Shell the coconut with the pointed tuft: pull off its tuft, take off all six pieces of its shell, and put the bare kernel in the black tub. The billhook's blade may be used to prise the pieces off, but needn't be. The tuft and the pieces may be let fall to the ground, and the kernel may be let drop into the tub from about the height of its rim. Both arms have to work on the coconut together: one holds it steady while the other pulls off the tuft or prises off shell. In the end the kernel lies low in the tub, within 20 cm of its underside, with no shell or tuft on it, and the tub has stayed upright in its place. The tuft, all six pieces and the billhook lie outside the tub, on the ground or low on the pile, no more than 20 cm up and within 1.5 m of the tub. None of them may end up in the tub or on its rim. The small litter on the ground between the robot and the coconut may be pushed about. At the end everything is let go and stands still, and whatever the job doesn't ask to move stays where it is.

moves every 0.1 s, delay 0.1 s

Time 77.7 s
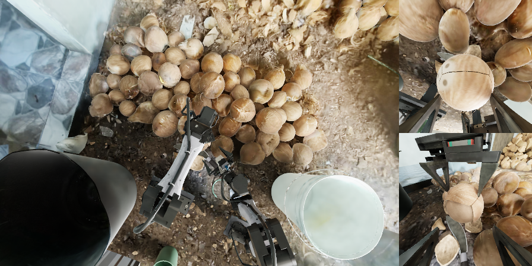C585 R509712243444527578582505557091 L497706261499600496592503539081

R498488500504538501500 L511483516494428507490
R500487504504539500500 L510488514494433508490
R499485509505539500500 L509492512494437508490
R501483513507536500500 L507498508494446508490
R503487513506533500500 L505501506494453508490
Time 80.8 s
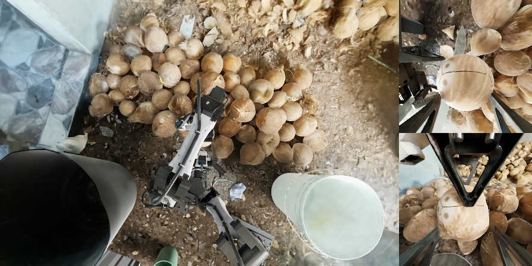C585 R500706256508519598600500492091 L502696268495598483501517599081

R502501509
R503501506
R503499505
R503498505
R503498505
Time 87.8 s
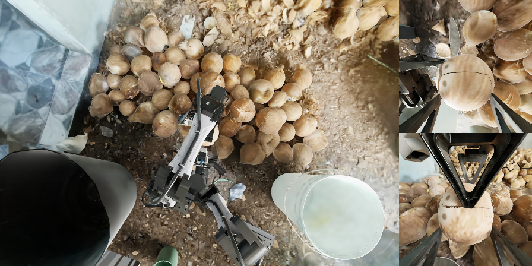C585 R504708258513520597599490488081 L506697269503599484523515596081

R488497501501494508490 L484498498503539503490
R487497501501493508490 L483498498503538504490
R487496501501493508490 L483498498503537505490
R486497502500492508490 L482498498503537505490
R486497502500492508490 L482498498503536505490
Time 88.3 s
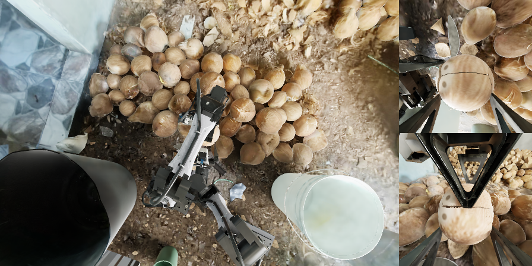C585 R504708258515519597599490487081 L507697269505599484526514595082

R486496502501492509490 L483498498503536505490
R486496502501492508490 L482498498503536505490
R486497502501492508490 L482498498503536505490
R486496502500492508490 L482498498503536505490
R486497502500492508490 L482499498503536505490
R486497502501492508490 L482499498503536505490
R486496502501492509490 L482498498503536505490
R486497501500492508490 L482498498503536505490
R486497501500492508490 L482498498502528506490
R486498502500492509490 L482498498502520508490
R486498501501492509490 L483498499502511509490
R486499500501492508490 L483498499501501510490
R488500499500493507490 L484498499501496510490
R490501497500495506490 L487498499500492509490
R492501495500496504490 L491498499500493507490
R495501493500497502490 L494498498500494505490
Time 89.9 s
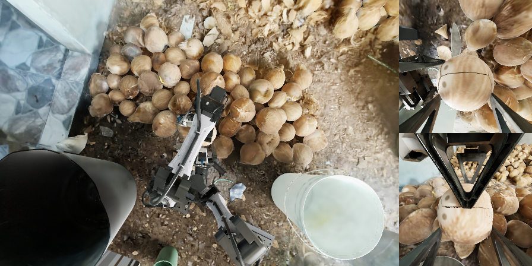C585 R501708258508519598600497493081 L503696269498599485517515597082

R498501492 L496499498499495503490
R499501491 L497499499499497502490
R500501491 L498499499500497502490
R500501491
R500501492 L498499500
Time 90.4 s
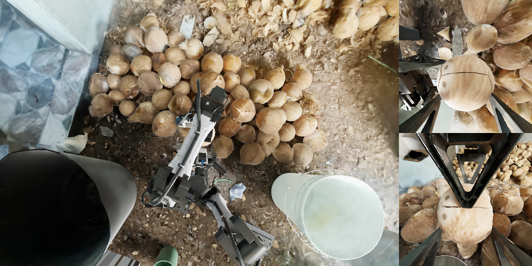C585 R501708258505519598600499495081 L502696269496599485514516598082

R500501492
R501501492
R502501493
R503502494 L501499502
R503502496499502498490 L502500503
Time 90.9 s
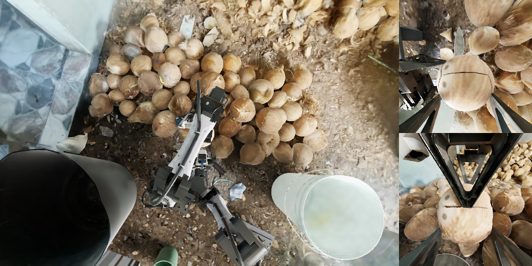C585 R500707257504519598600500496081 L502696268494598483512517598082

R503502497 L502500503
R502502498 L501500503
R501502498 L501500503
R501502499 L501500503
R501502499 L501500503
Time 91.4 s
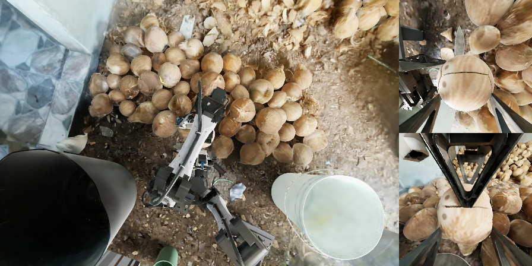C585 R500707256505519598600499495081 L502696267494598483513517598082

R501502499 L501500503
R501502499 L500500503
R501502499 L500499503
R501502500 L500499503
R501502500 L500499503
L500499503
L500499503
L500499502
R500502497 L500499502
R499502495 L500499502
R500502493 L500499502
R500502492 L499499502
R500502493 L499499503
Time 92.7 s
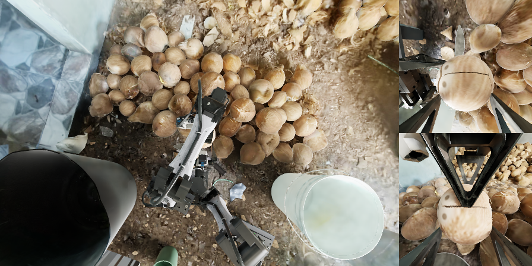C585 R501707256507519598600498494081 L503696267495598483512518598082

R499503494 L498499503
R498503495 L497499503
R498503495 L497499503
R498503495 L497499503
R498503495 L497499502
R498503495 L497499502
R499503496 L498499503
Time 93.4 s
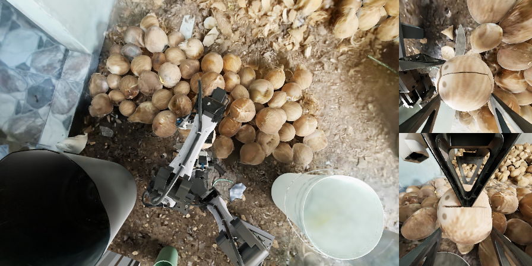C585 R501707255507519598600497493081 L503696267495598482512519598082

R499503497 L498499503
R499503497 L498499503
R499504497 L498499504
R499504497 L498499504
R499504497 L498499504
R499504497 L498499504
R499503498 L498499504
R499504498 L498499504
R499504498 L498499504
R498503493 L498499504502503500490
R498502488 L498499504502503500490
R500501483499496501490 L498499503501510499490
R502501480499492501490 L498499505502516499490
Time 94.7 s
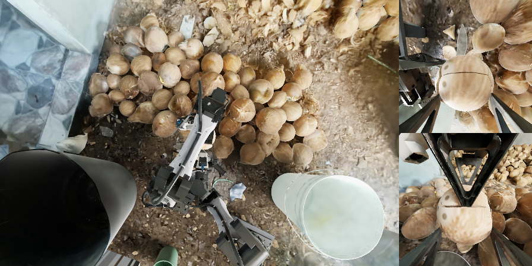C585 R502706253508518598600497493081 L503696266496598480509520597082

R504501483499484501490 L496499507503529497490
R498490495501475505490 L498502494497541495490
R494484502501466506514 L504503486494556491490
R494486506500460506512 L506503484494566488490
R488488507500456505508 L505503482494576486490
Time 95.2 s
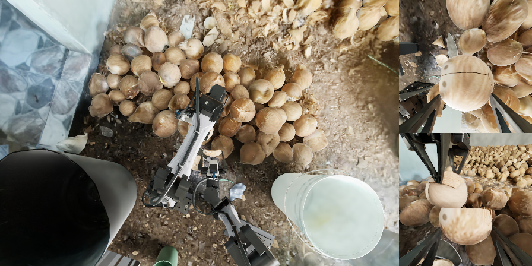C585 R514708246501521598600494501087 L501696273493599491536511593082

R483488506501453506500 L503501479494583485490
R478487505501451506500 L504498477495589483490
R478486503502451506500 L506497478497593482490
R476484500503453506500 L508498478498595481490
R474481500504456506500 L508499477499598481490
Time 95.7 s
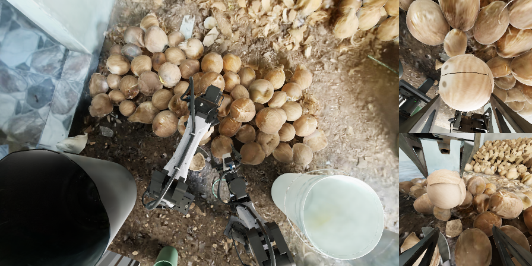C585 R522710251466526590593497536091 L500696274497600495594504533082

R472480500505462506500 L508499477500595482490
R473482499505468506500 L509499477501593482490
R475486497504474505500 L511498478501585483490
R479490496502479504500 L512498478501576484490
R482491497502483504500 L513498478499558486490
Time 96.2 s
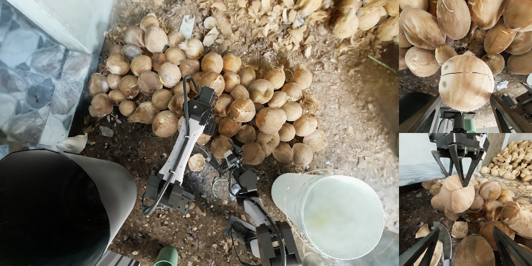C585 R519707251446523581583498556091 L499697273503600496589495455082

R484490498503485504500 L513498478498540488490
R486488499503486505500 L513499479497527490490
R486491497502487504500 L513499479496520490490
R486493494501488504500 L513498480496516490490
R487496493500490503500 L513498480496515491490
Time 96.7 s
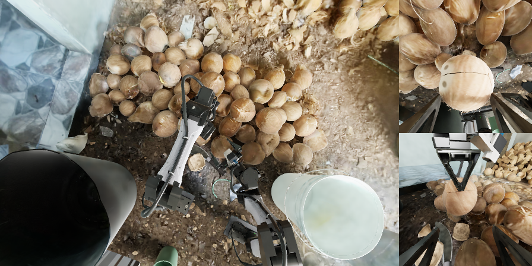C585 R518705253442521579580498560091 L499697272505600496576494436082

R490498493500492502500 L513498483496513491490
R493499494500494502500 L512498487497511493490
R495499496500496501500 L510500490497509494490
R497500497 L507500494498507496490
L505500496499504498490
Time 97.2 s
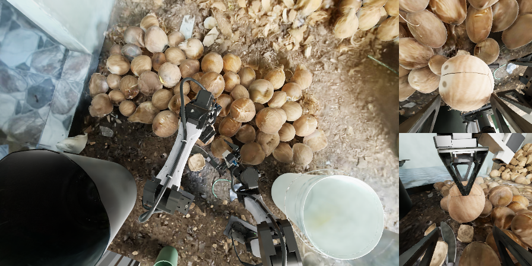C585 R516705251436519574576499566091 L501696269511599493570487430082

L503500498
hold
hold
hold
hold
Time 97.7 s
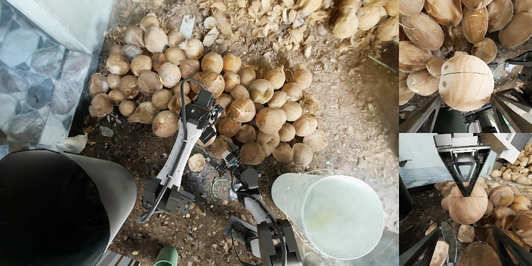C585 R515705251435519574575500566091 L502696268512599492567486428082

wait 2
R498502507 L499500500499498500490
R495505514 L499500500499496500490
R489506520 L499500501499495501490
R486509520 L500500501500493501490
R484507517 L500500502500494500490
R484506514 L500500502500496500490
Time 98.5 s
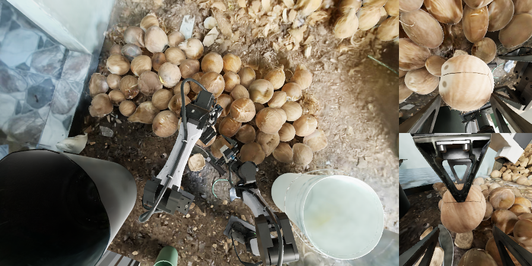C585 R513706257435519574575499566091 L502696268512599491570485430082

R488505510
R491506508
R494505506
R496504505 L502500501
R497503503
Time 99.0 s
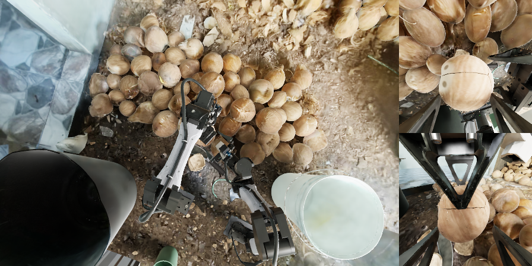C585 R510706260435519573574499567091 L501696268511599492571486431082

R497504502
R497504501
R496504501
R497503501
R498502501
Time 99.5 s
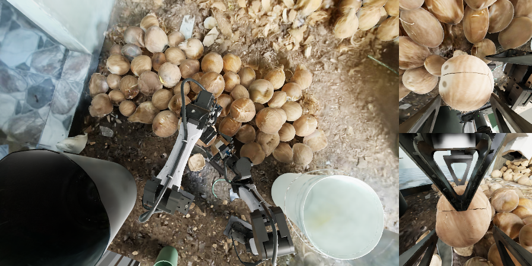C585 R509707260435519574575499566091 L502696268513599491572485432082

hold
hold
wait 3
R500499498
R499498495
R499498495
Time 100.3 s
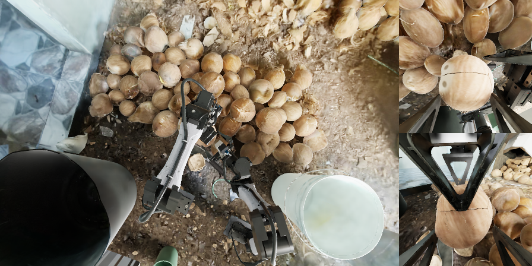C585 R509707260436520574575500566091 L502696268513599491572485432082

R500498496
R501498496500500501478
R501498496500500501478
R502498496500500500484
R502498496500500500485
